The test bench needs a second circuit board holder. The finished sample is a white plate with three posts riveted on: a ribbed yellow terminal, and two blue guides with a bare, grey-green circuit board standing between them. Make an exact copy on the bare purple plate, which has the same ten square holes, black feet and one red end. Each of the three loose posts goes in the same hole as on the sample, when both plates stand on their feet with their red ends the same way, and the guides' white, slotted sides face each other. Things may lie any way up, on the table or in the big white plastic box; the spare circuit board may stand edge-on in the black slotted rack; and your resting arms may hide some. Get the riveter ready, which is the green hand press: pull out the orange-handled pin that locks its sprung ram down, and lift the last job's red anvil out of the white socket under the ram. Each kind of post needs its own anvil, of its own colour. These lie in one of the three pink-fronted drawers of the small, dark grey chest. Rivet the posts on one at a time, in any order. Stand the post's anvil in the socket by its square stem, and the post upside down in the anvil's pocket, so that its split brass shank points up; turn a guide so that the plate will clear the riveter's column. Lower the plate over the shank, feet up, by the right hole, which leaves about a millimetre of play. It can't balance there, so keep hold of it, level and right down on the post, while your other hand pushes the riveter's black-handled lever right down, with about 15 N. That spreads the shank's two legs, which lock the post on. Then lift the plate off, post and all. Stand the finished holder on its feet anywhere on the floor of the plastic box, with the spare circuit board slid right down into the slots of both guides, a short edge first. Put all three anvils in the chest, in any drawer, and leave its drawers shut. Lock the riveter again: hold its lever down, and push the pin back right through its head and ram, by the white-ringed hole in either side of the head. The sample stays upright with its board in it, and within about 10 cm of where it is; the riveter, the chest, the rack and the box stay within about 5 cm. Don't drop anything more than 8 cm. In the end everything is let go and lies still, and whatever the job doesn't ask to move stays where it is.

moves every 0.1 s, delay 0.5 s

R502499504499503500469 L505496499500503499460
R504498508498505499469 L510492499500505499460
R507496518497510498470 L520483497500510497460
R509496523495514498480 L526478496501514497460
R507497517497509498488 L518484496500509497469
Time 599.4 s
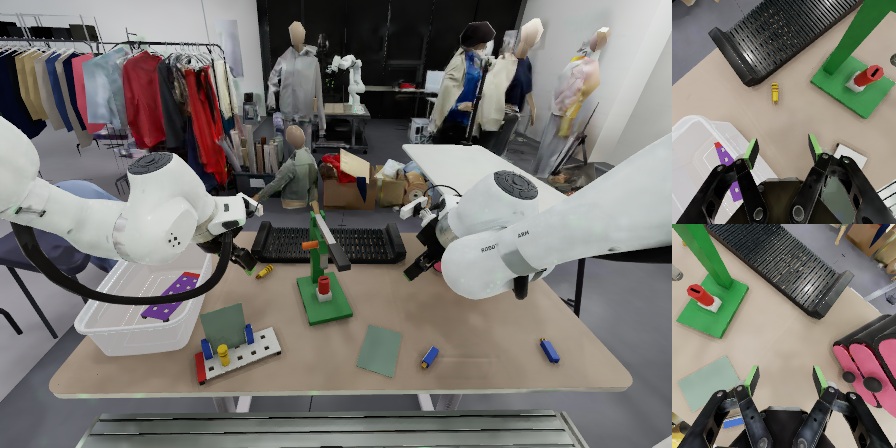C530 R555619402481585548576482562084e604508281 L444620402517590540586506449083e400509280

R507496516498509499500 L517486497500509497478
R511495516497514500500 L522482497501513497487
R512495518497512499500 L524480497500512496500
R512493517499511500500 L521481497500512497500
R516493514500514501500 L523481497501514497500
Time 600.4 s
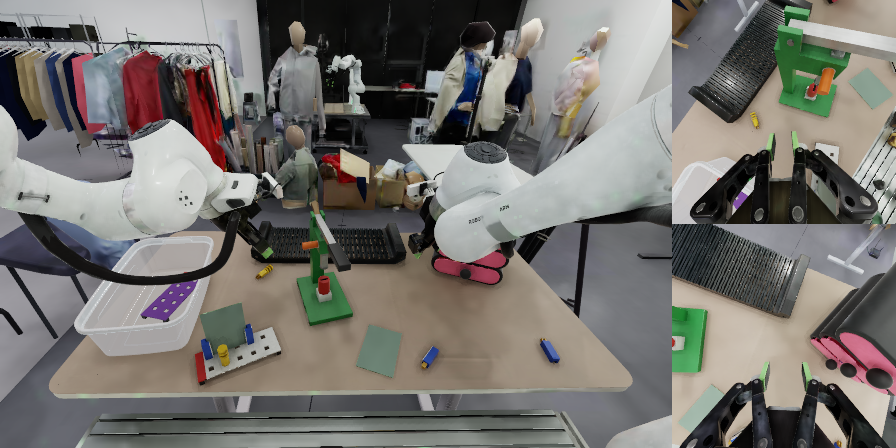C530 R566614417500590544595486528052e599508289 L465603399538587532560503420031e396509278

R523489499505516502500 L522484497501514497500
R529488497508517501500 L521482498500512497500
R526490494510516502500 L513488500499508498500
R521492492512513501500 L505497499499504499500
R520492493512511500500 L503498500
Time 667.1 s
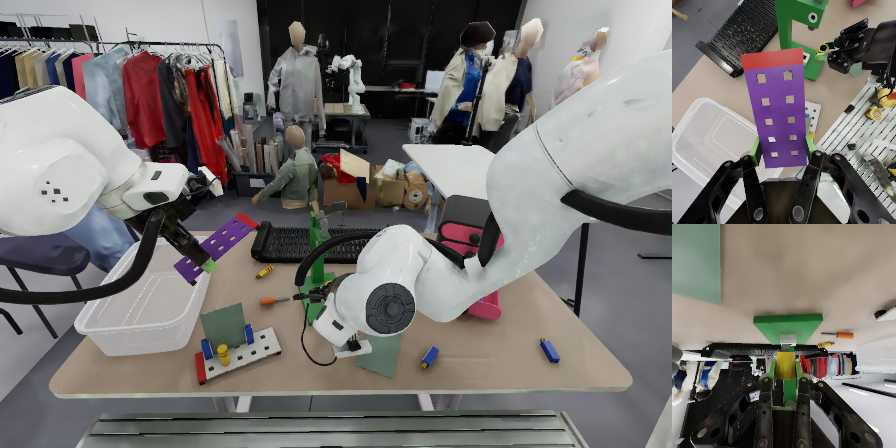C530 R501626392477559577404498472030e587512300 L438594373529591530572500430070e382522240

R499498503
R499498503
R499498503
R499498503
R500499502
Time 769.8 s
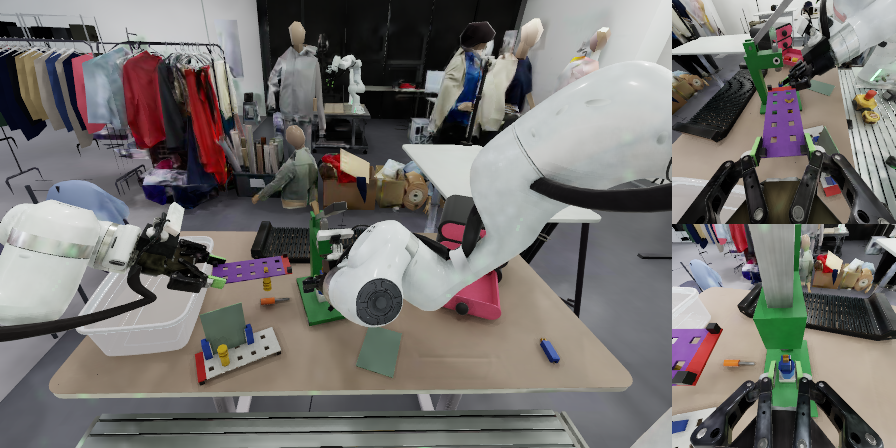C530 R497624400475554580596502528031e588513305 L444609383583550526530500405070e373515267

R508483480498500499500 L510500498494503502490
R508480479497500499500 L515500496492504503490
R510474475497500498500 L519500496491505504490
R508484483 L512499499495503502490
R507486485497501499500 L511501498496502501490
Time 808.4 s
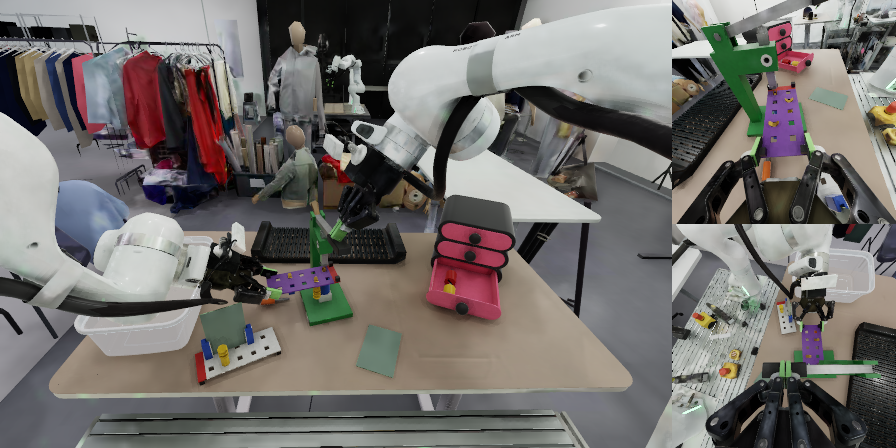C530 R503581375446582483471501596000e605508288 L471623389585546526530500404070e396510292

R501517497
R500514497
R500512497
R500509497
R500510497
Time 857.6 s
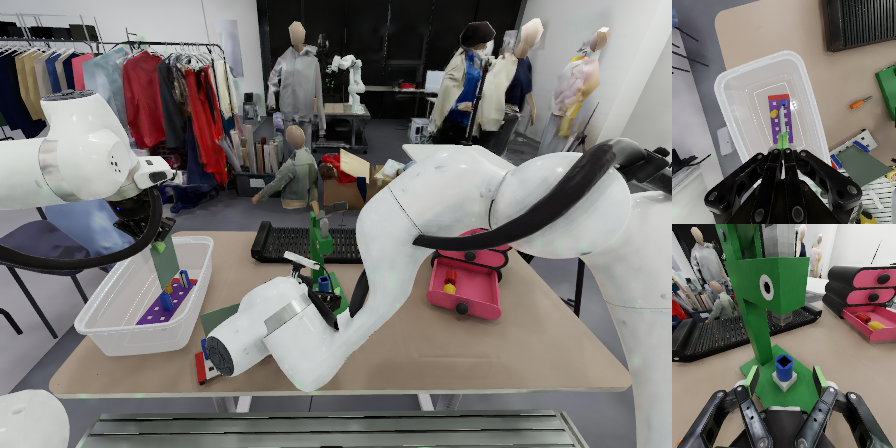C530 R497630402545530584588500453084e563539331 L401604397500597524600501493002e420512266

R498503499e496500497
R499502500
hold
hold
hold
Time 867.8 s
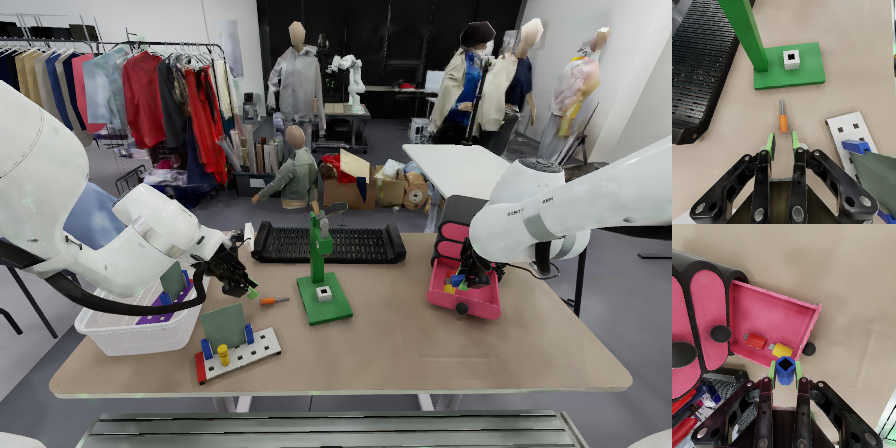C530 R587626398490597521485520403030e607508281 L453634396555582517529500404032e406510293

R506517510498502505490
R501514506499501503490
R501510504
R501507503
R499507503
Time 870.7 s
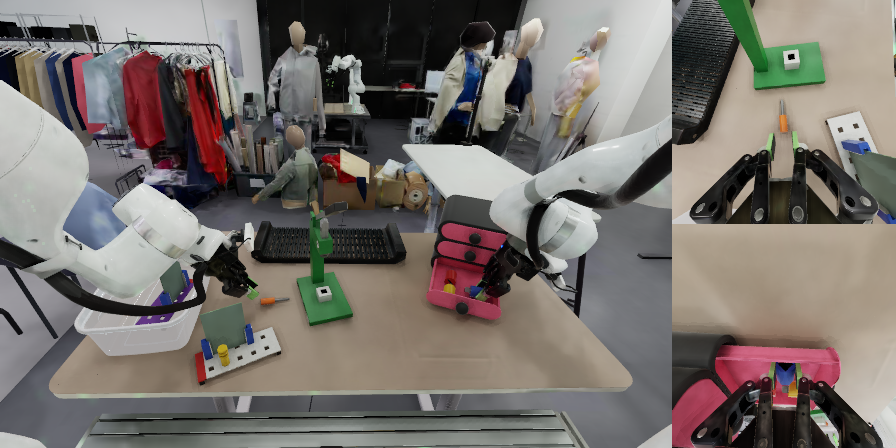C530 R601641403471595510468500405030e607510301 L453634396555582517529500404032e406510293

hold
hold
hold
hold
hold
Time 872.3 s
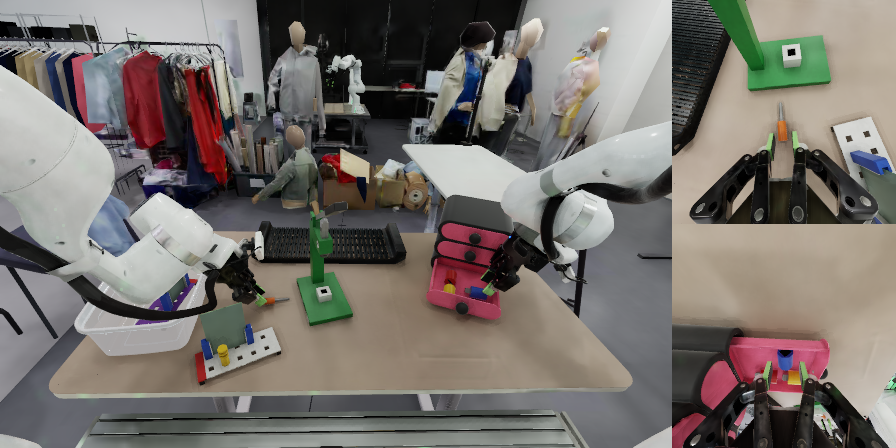C530 R604630401471595510471502404044e609509292 L458643397553583515530499404032e407512301

R489496484502483494500
R488497486503483493500
R488498488503483494500
R489500490502483494500
R491502493502483495500
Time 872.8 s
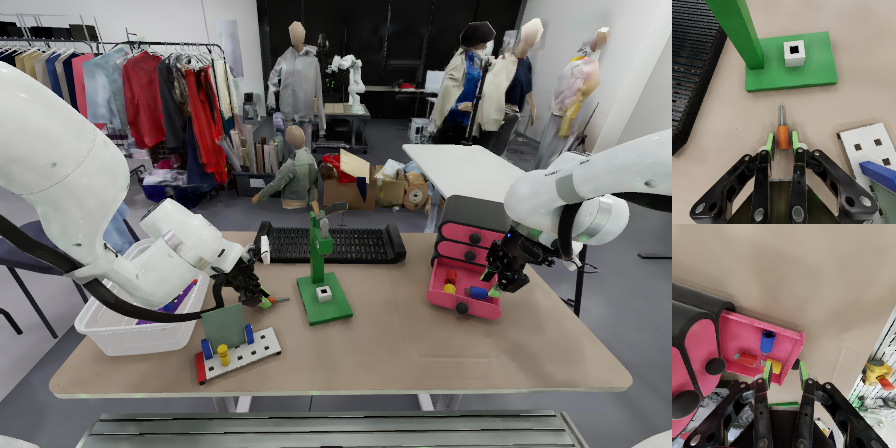C530 R597625391481598507500508400044e611508279 L460645398553584516530499405032e408513304

R490502495502483495500
R490502496502482495500
R491503496502482494500
R492504499503483494500
R493504501503483494500
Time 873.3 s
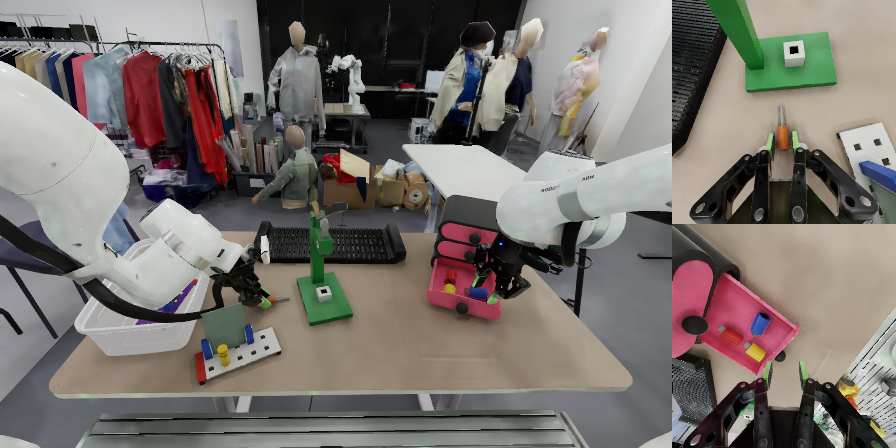C530 R591624385490599507534510407044e612509273 L460645398553583516530499405032e408513304

R495505502502483494500
R495505503502483494500
R495506504502483494500
R494505503502483494500
R495507503502484494500
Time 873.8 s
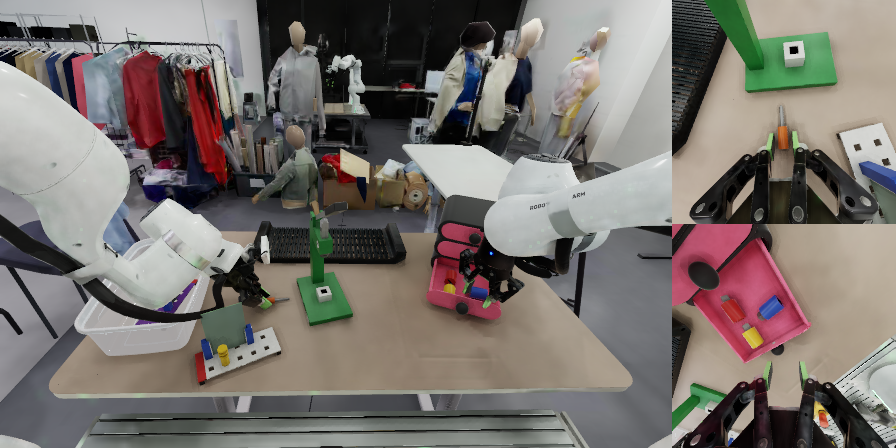C530 R586626384497600509564509424044e612508273 L460645398553583516530499405032e408513304

R495509503503484494500
R497517503502489496500
R498522503501493497500
R502525508502497498500
R505523513504499498500
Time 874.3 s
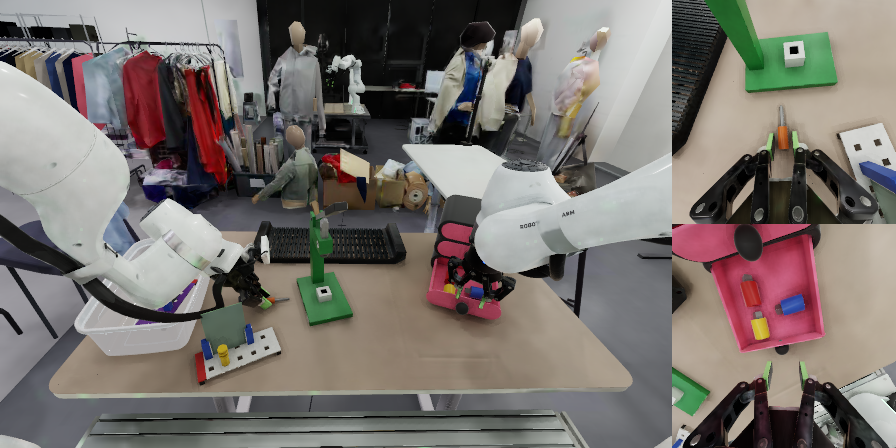C530 R583628385504599513586503449044e610508276 L460645398553583516530499405032e408513305

R510515521508500497500
R512508527511500495500
R514502531512500494500
R515501533512501494500
R515500535513501494500
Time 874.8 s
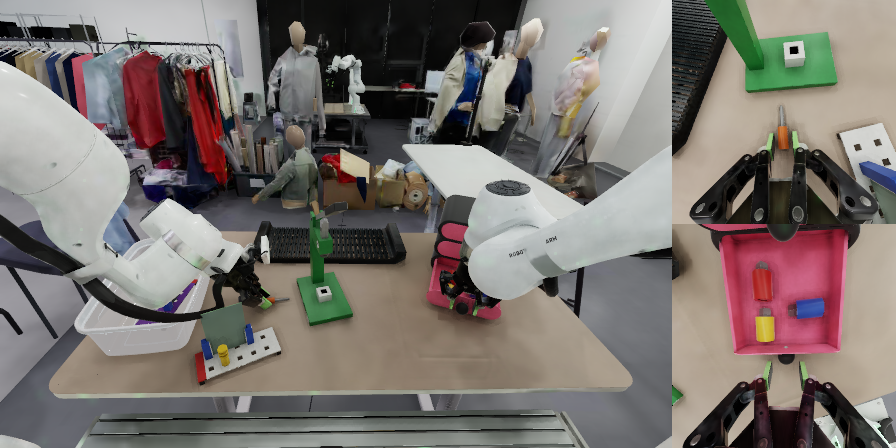C530 R583638387508598518592500460044e607508284 L460645398553583516530499405032e408513305

R514501535513500494500
R514501534512500495500
R513501532510500495500
R507500520506500497500
R505501516504501499500
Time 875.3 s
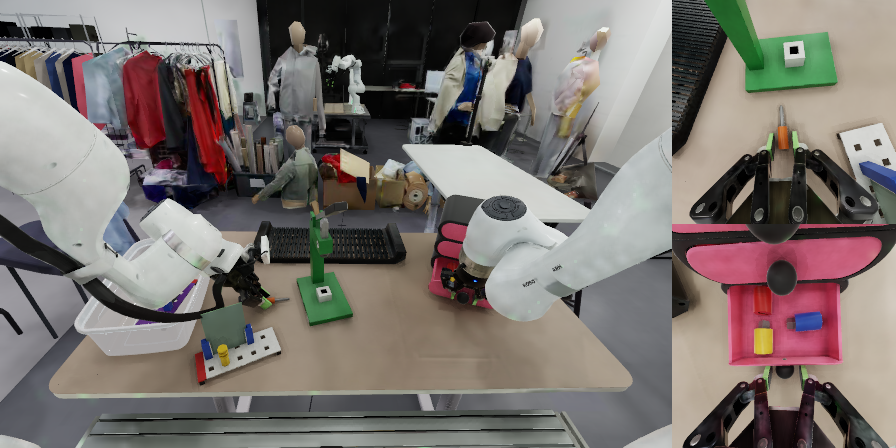C530 R590640402517591538592500460044e604509294 L460645398553583516530499405032e408513305

R506500515
R508501518502500499500
R506501515
R504500511
R504500509
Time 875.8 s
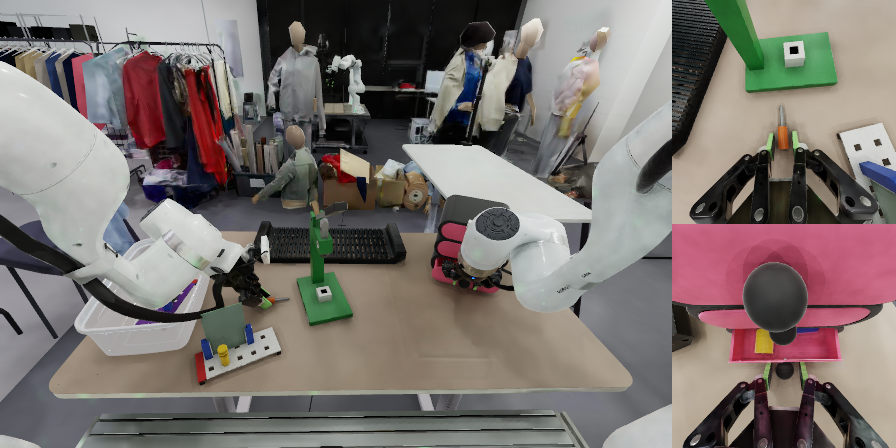C530 R595640415522583551592500460044e604511304 L460645398553583516530499405032e408513305

R503501508
R503502508
R503501508
R503501508
R502501506
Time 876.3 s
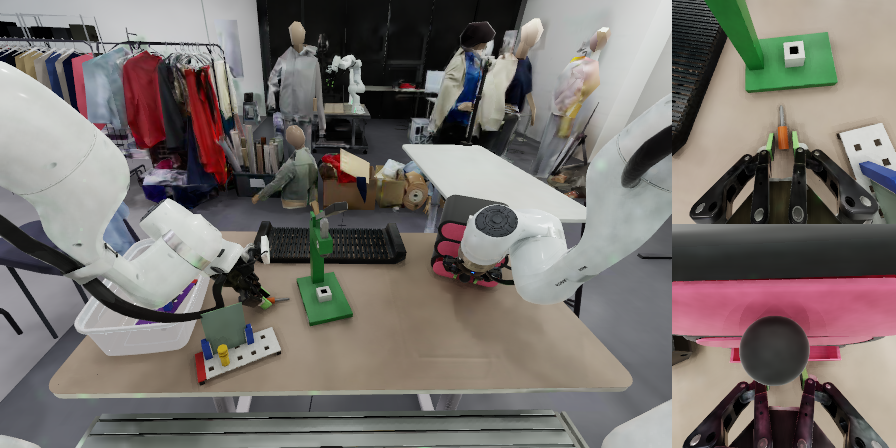C530 R598640421523582553592500460044e604512308 L460645398553583516530499405032e408513305

R501501504
R501501502
hold
hold
hold
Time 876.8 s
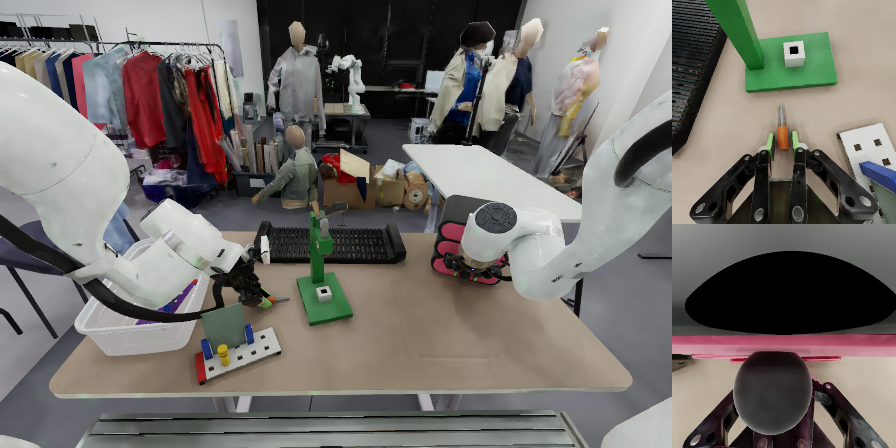C530 R599640424523582553592500460044e605513310 L460645398553583516530499405032e408513305

hold
hold
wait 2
L500500500500500500468
L500500500499500500468
L500500500499500500470
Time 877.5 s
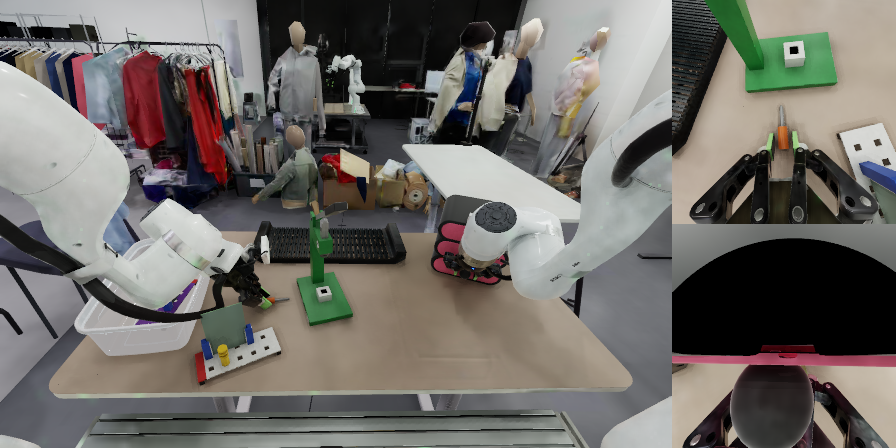C530 R599640424523582552592500460044e605513311 L460645398553583516530499405032e408513305

L500500500500500500479
L500500500500500500484
L500500500500500500484
L500500500500500500484
hold
hold
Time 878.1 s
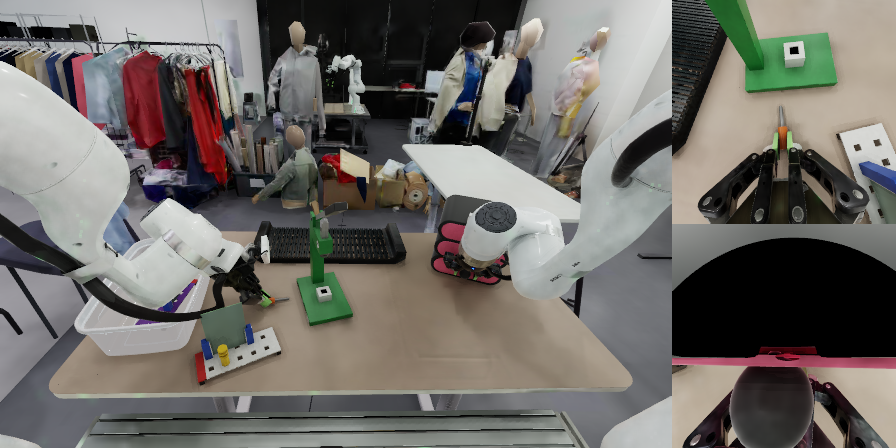C530 R599640425523582552592500460044e605513310 L460645398553583515530498405016e408513304

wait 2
R498495496 L500495500
R497489493 L500490500
R492477485 L501476499
R489469479500500498500 L500468498
R480463476500498497500 L503459496
R474461476500497496500 L507456494
R469461477499497495500 L512452492501500498490
R467462478499496494500 L515450492502500496490
R465462479499496494500 L516453492502500494490
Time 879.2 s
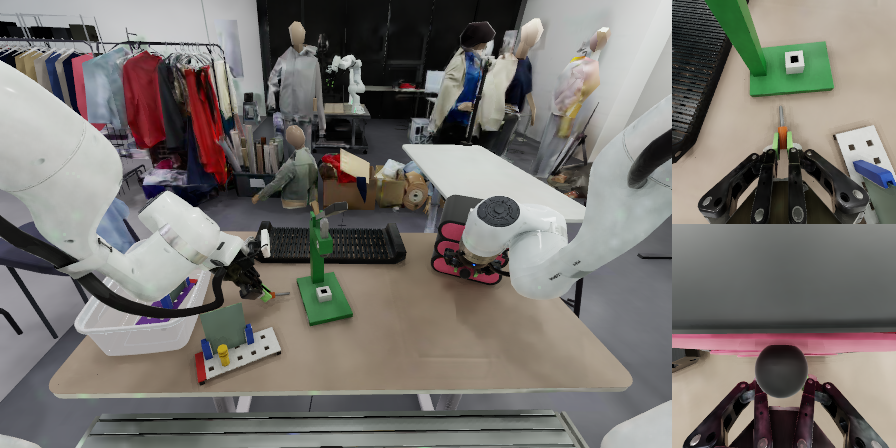C530 R596632421523582553592500460044e604511302 L461636398553583516530499405016e407512298

R468462479499496494500 L518455492502500493490
R473467482499497495500 L516469496502501494490
R477473486500497496500 L513482499501501496490
R480477488500497497500 L512490501501500497490
R487485492 L509491501
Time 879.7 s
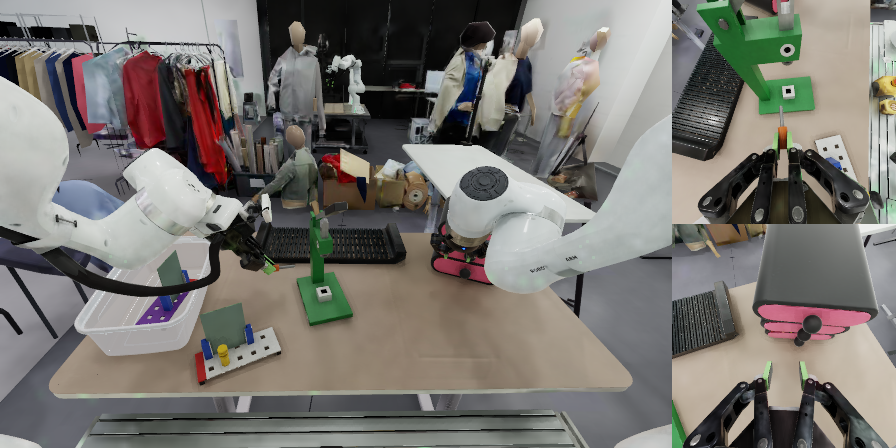C530 R580611410526580555594492468044e603508280 L467611395557580518530500405016e406509282

R486483490499499498500 L506495500
R483482490499497498500 L504500501
R475475487499496498500 L506500502
R486483490 L505499503
R487485492499498499500 L502499502
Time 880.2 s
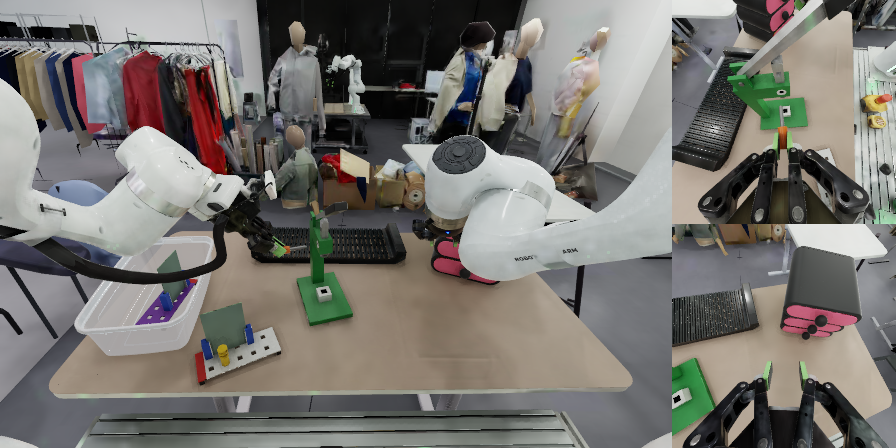C530 R567597403528578556595485473044e605509270 L474601394563575520529500404016e406509275

R481483492499496499500
R473475488499496499500
R485484490
R487486492499498500500
R482483491499496500500
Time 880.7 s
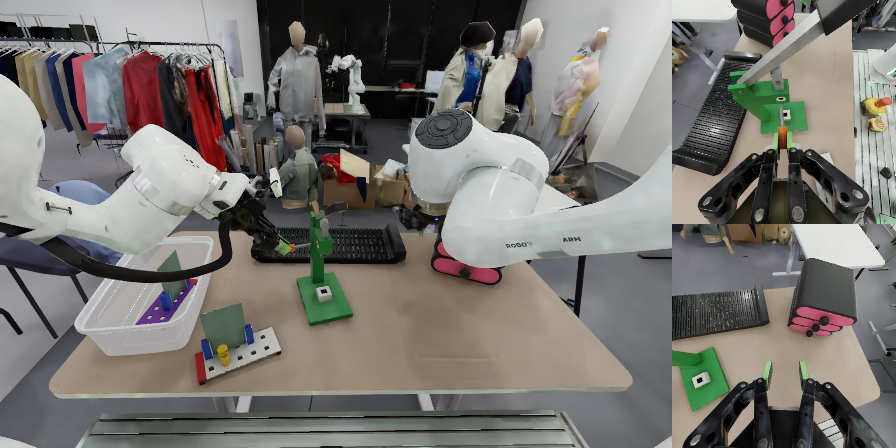C530 R559589399527578557596482479044e607509267 L476600395563575520529500404016e406509276

R473475488499495500500
R485484491
R486487493499498500500
R480484492499496500500
R475480490499495500500
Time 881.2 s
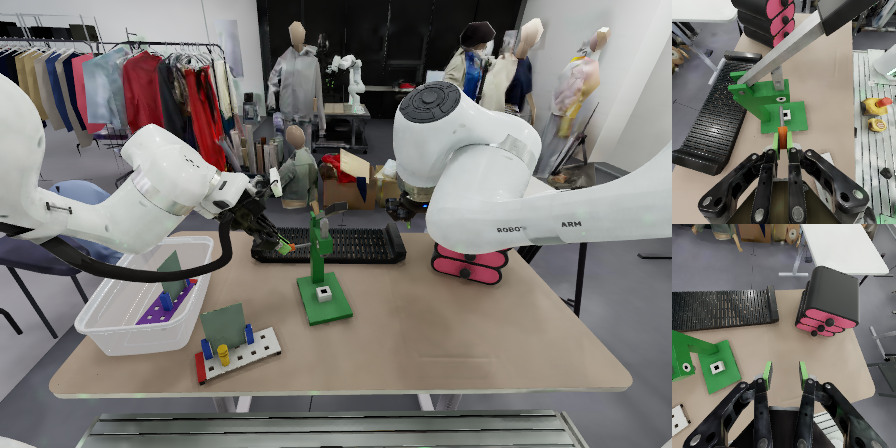C530 R547579395523579557597482487044e607509266 L476600395563575520529500404016e406509276

R476482491499495500500
R475484494499495501500
R482489496499497501500
R483489495499497501500
R478488494499495502500
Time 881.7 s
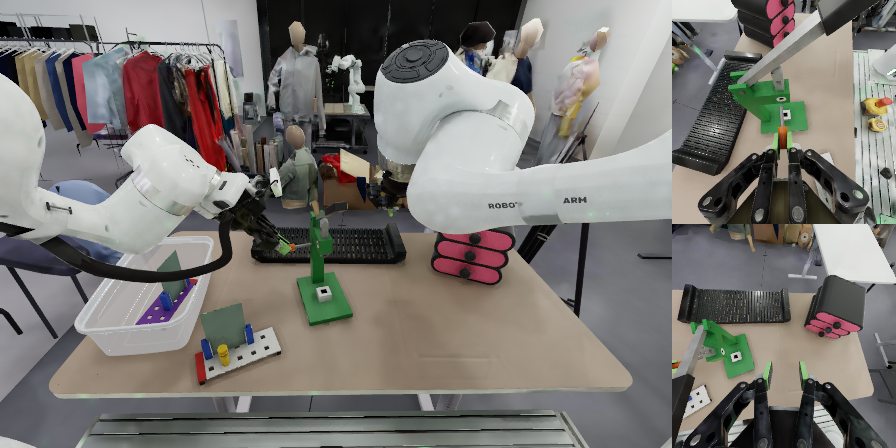C530 R535569390519579558598481494044e607509267 L475600395563575520529500404016e406509276

R469484493498493503500
R471485494498493503500
R472491498499492504500e494499505
R474496500499492505500
R482499501499494504500
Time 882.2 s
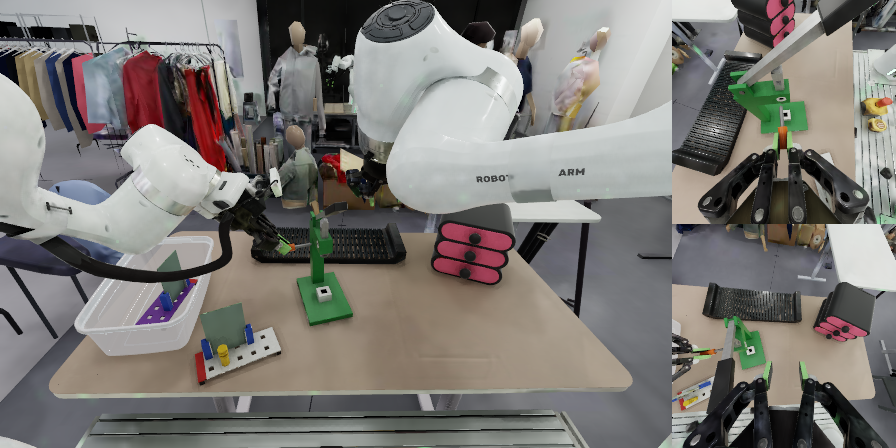C530 R524562388511580558599484503044e606509269 L475600395563575520529500404016e406509276

R486500502499495504500
R487501501500495504500
R489502501500495503500
R492502501500496503500
R492501501499497503500
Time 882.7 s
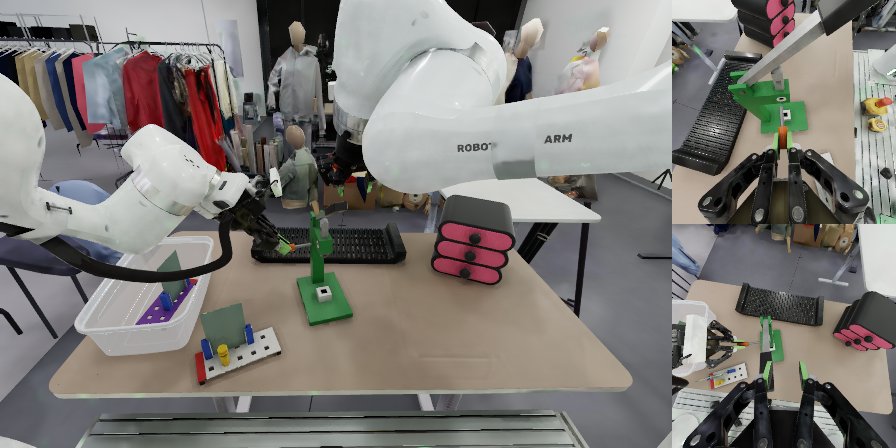C530 R510558386497582557598491517044e604508272 L475600395563575520529500404016e406509276

R495501500
R495501500500498501500
R493500500500497502500
R493501500499497502500
R496502500
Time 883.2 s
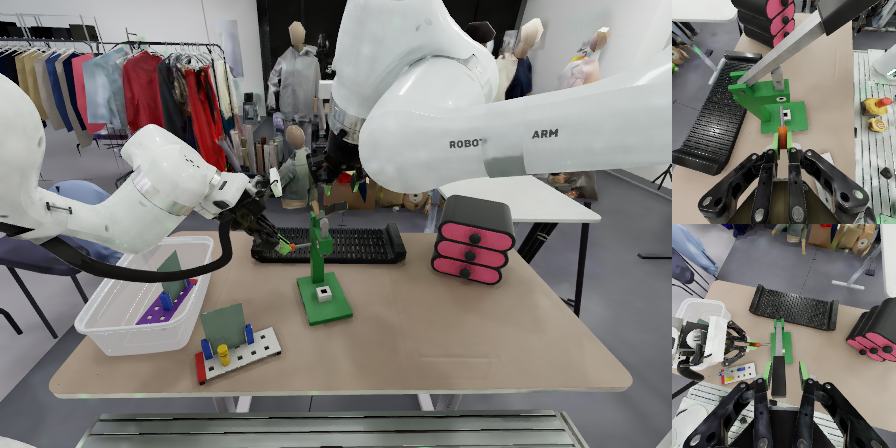C530 R504558387488582556597497525044e604508274 L476600395563575520529500404016e406509276

hold
hold
hold
hold
R501499499500500501460
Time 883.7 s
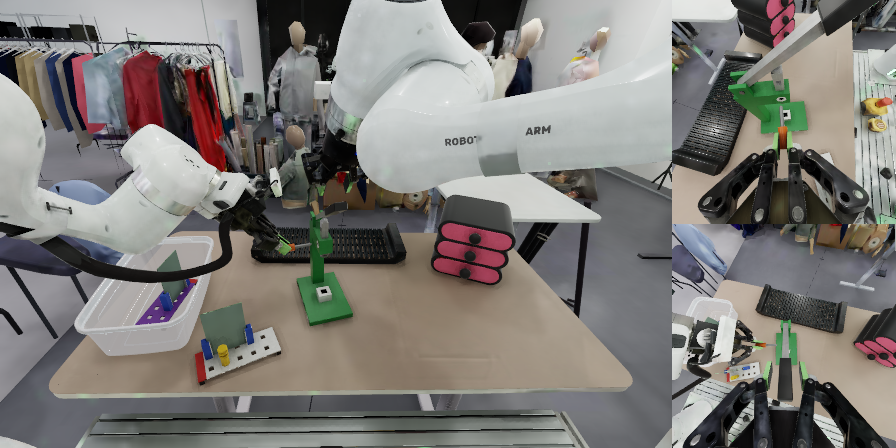C530 R501559388484582555596500529044e604508275 L476600395563575520529500404016e406509276

R501499500501500500460
R501500500501500500460
R500501500500500500467
R500500500500500501476
R500500500500500500485
R500500500500500500493
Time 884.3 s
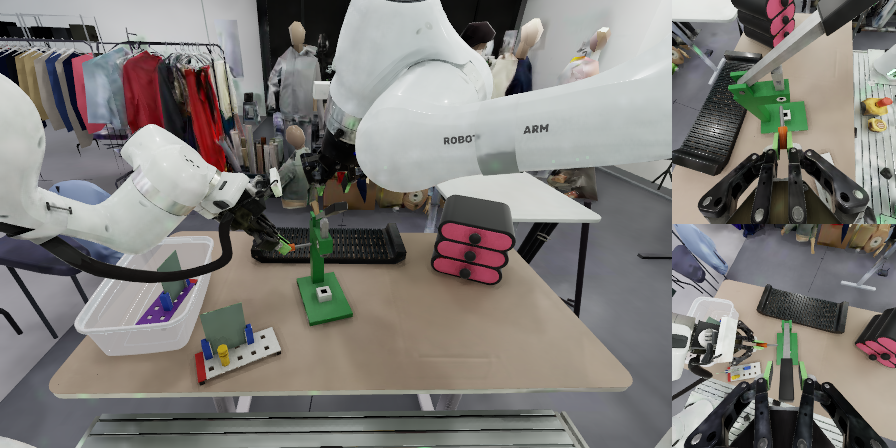C530 R501559388483582555596500529033e604508276 L476600395563575520529500404016e406509276

hold
hold
hold
hold
hold
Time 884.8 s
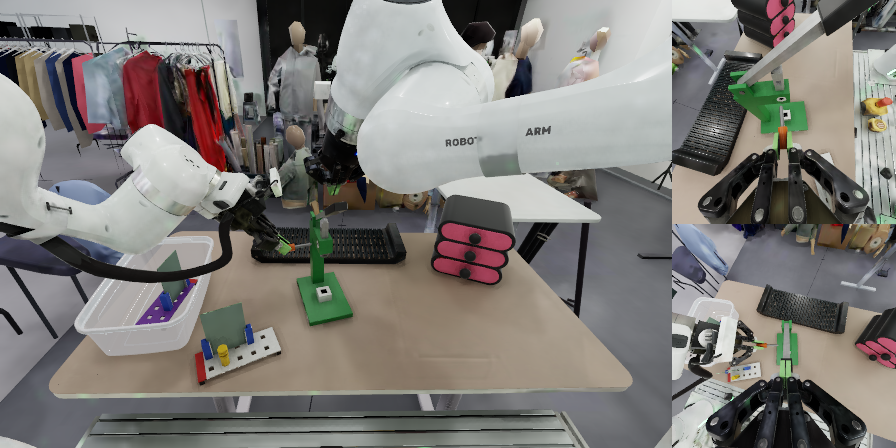C530 R501559388483582555596500529000e604508275 L476600395563575520529500404016e406509276

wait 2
R501504498
R502507495
R503516490
R504521486
R505527485
R506529485
R505532486
R504531488
R503529492
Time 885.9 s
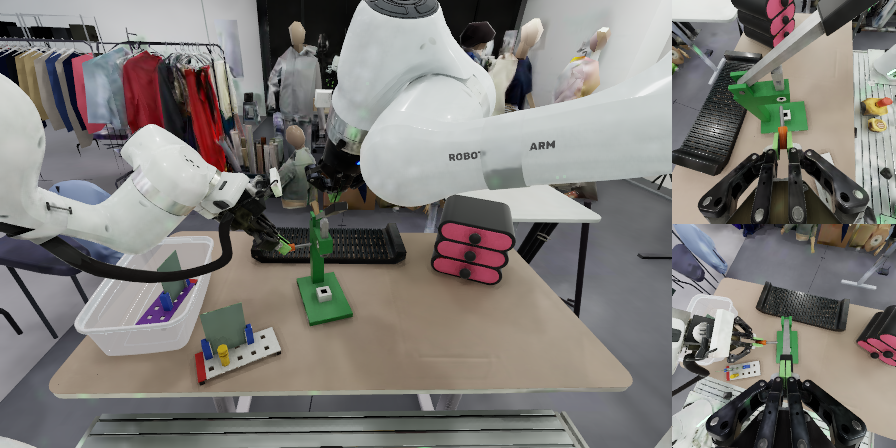C530 R502564384483582555596500529000e605508273 L476600395563575520529500404016e406509276

R503524494
R502515497
R501512498
R501512499
R501515499
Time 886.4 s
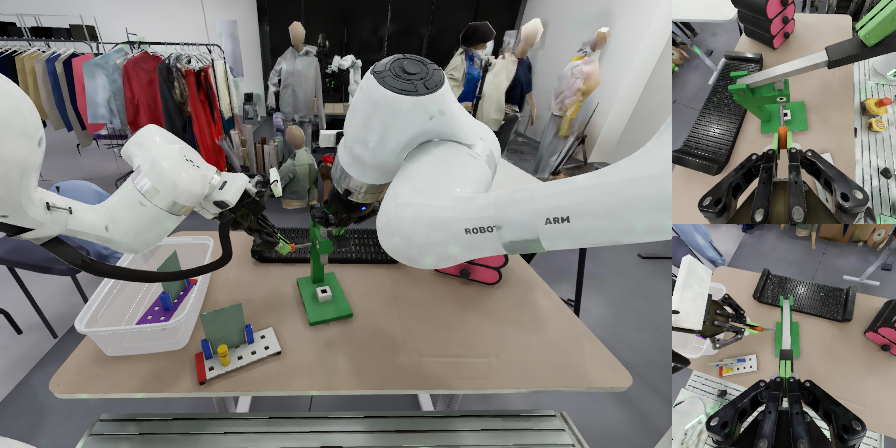C530 R503579378483582555596500529000e606509270 L476600395563575520529500404016e406509276

R500513500
R500509500
R500508500
R500509500
R500510500
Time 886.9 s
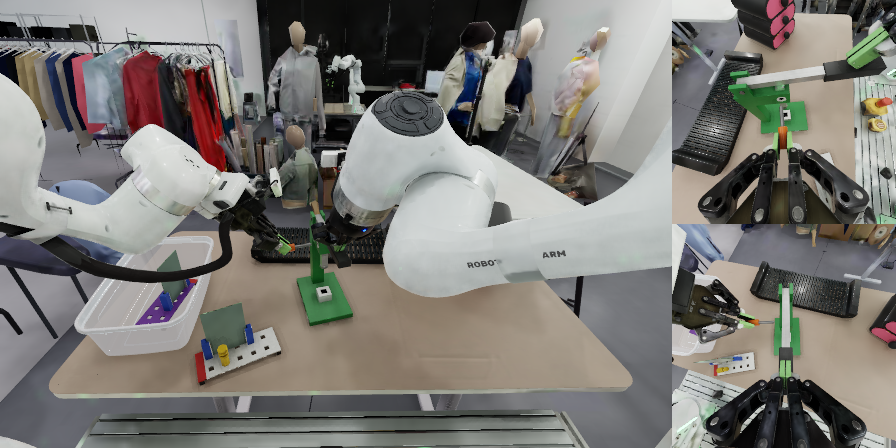C530 R504586377483582555596501529000e606509270 L476600395563575520529500404016e406509276

R501511500
R501511499
R501511499
R501511499
R501511499
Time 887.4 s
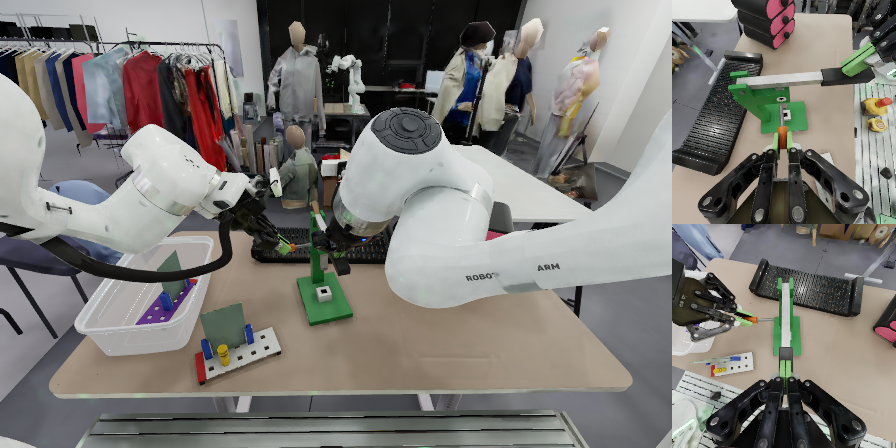C530 R504589377483581555596501529000e605509270 L476600395563575520529500404016e406509276

R501511499
R501511499
R501511499
R501511499
R501511499 L502500501
R501511499 L504501501
R501511499 L506501502
R501511499 L507501502499501501490
R501511499 L505499501
R501511499 L503499501
R501511499 L502500500
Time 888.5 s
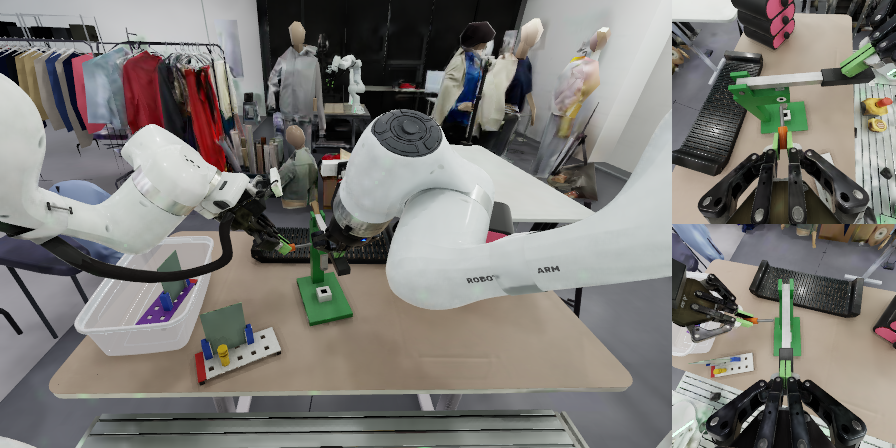C530 R504589377482581556596501529000e605509270 L476600395563575520529500404016e406509276

R501511499 L503500500
R501511499 L505500501
R501511499 L506500502
R501511499 L507501502
R501511499 L507500502
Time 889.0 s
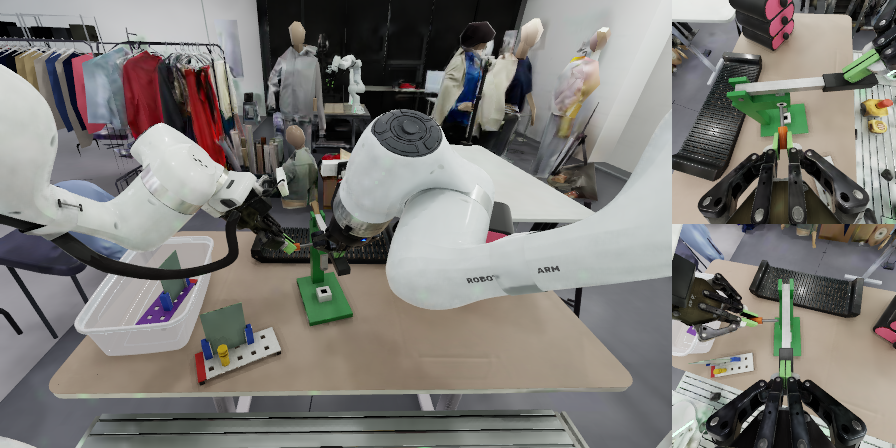C530 R504589377482581556596501529000e605509270 L478601396563575519528500404016e407509278

R501511499 L505500502
R501511499 L505500502
R501511499 L506500502
R501511499 L506500502
R501511499 L506500502
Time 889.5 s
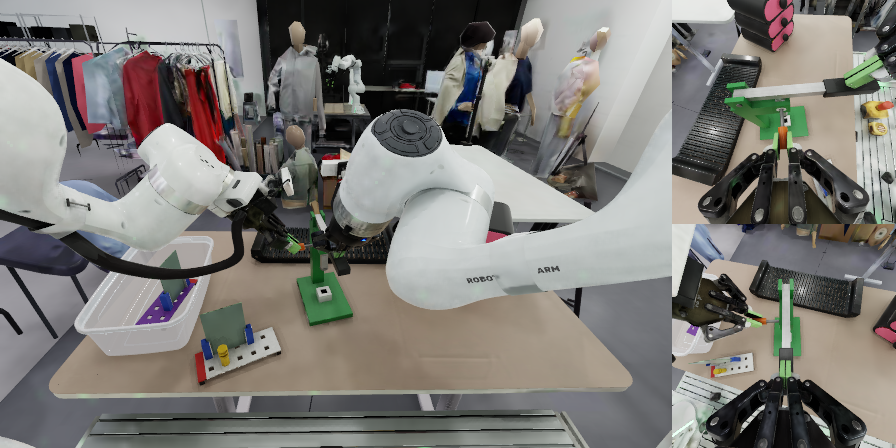C530 R504589377482581556596501529000e605509270 L482601397563575519528500404016e407509280

R501511499 L506500502
R501511499 L506500502
R501511499 L506500502
R501511499 L506500502
R501511499 L506500502
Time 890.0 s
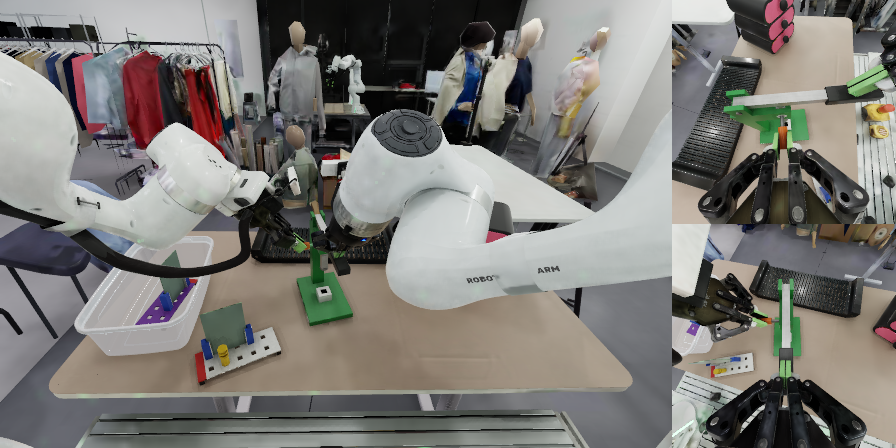C530 R504589377482581556596501529000e605509270 L484601398563575518528500404016e408509282

R501511499 L505501502
R501511499 L505500501
R501511499 L504500501
R501511499
R501511499
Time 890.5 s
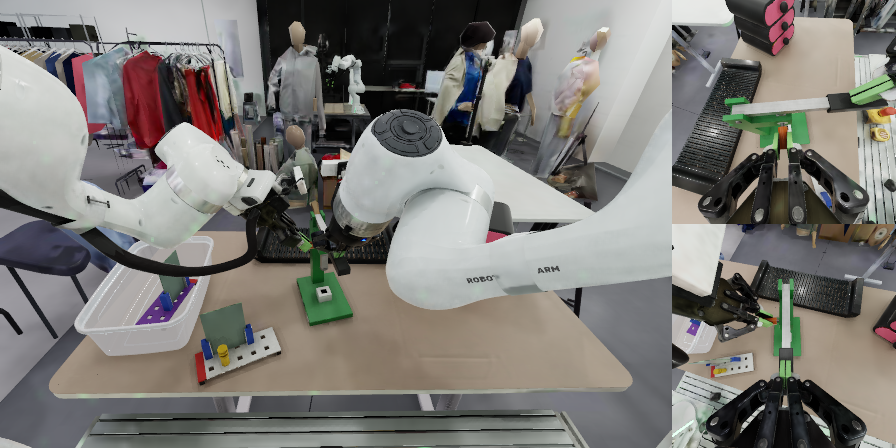C530 R504589377482581556596501529000e605509270 L488601399563575518528500404016e408510284

R501511499
R501511499
R501511499
R501511499
R501511499
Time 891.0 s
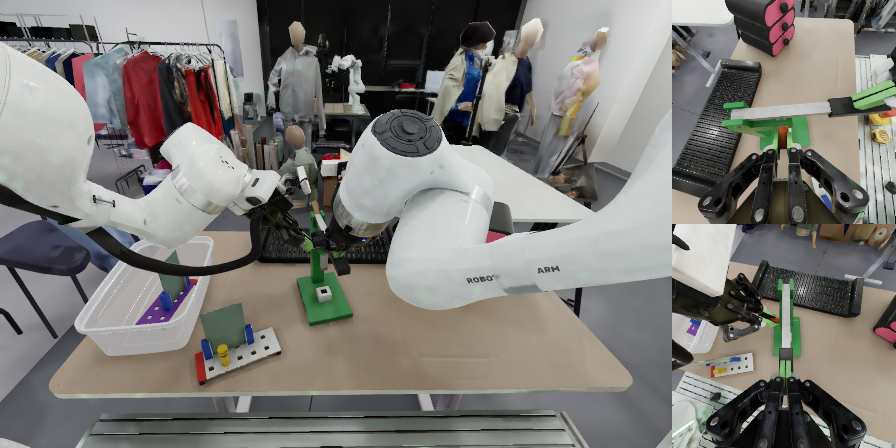C530 R504589377482581556596501529000e605509270 L489601399563576518528500404016e409510285

R501511499 L501500500500500500514
R501511499 L501500500500500500514
R501511499 L501500500500500500514
R501511499 L499500500500500500508
R501511499 L498500500
R501511499
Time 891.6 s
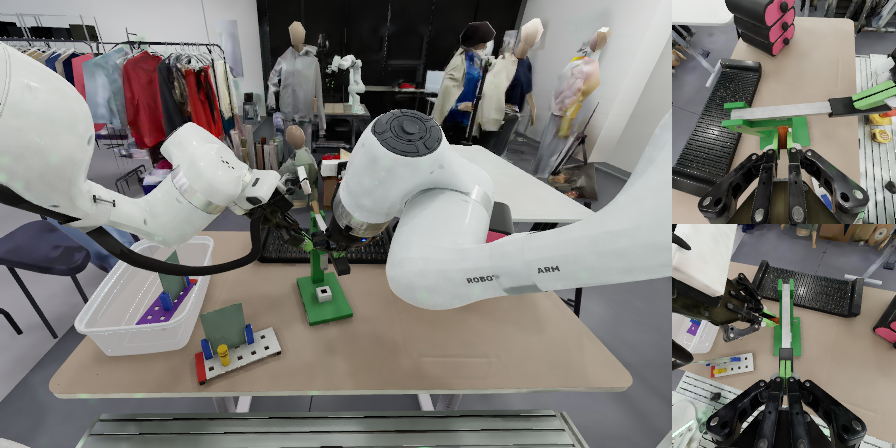C530 R504589377482581556596501529000e605509270 L489601399563576518528500404016e409510285

R501511499
R501511499
R501511499
R501511499
R501511499
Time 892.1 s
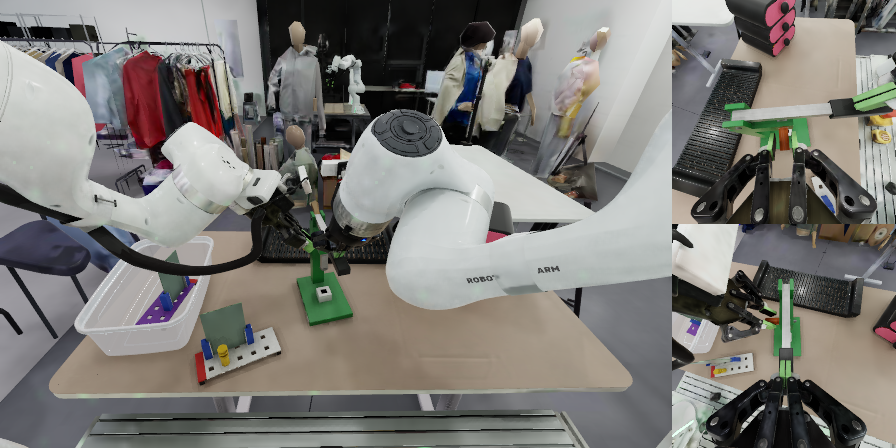C530 R504589377482581556596501529000e605509270 L489601399563576518528500404030e408510284

R501506499 L497497499
R501502499 L494493498
R502491499 L488486496
R502480499 L484481494
R507470496 L478477491
R512471492 L475476489
R519475489 L474478488
R523479487 L475481488
R519487489 L482487490
R513492492 L488492493
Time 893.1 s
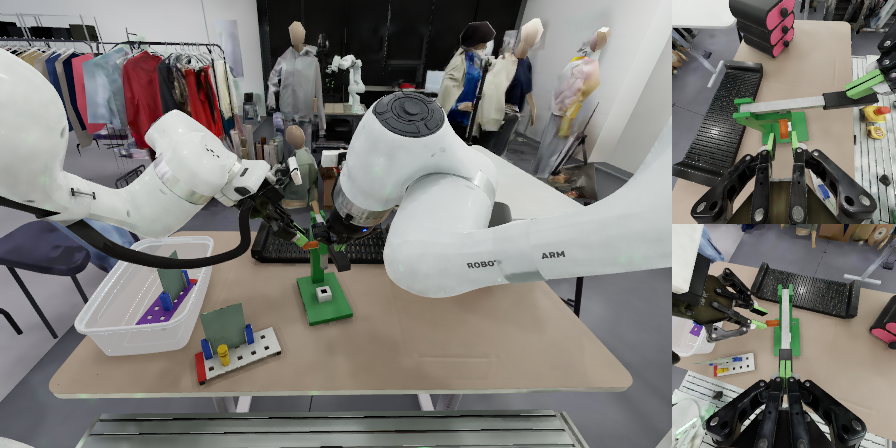C530 R505581377483582555596500529000e608509268 L482593397563575519528500404030e407509277

R505499497 L497497498
R502500499
hold
hold
hold
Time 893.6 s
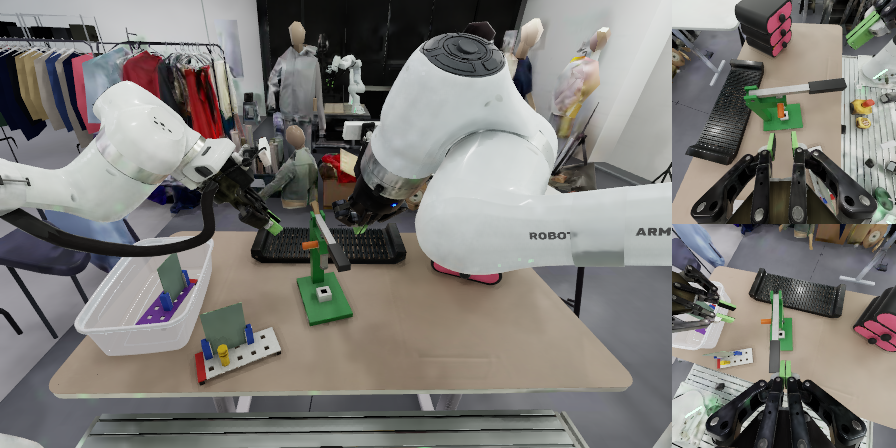C530 R514571372483582555596500529000e615511260 L471584392563576518528500404030e405510266

hold
hold
hold
hold
hold
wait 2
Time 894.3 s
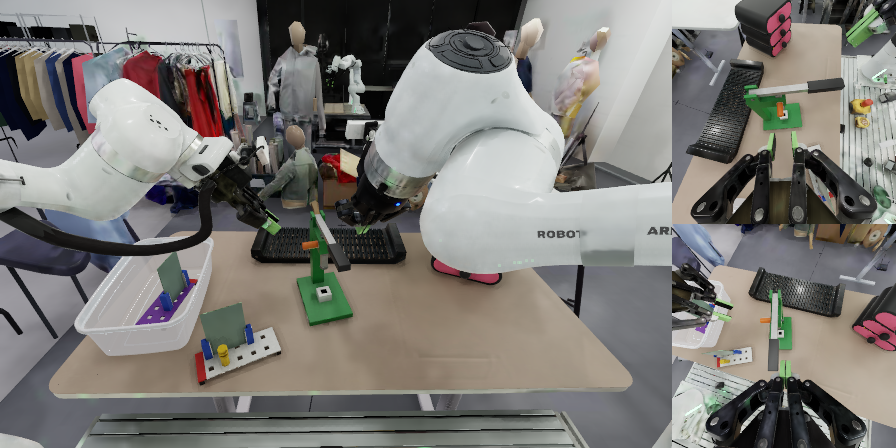C530 R514571372483582555596500529000e616512260 L471584392563576518528500404030e405510265

hold
hold
hold
hold
hold
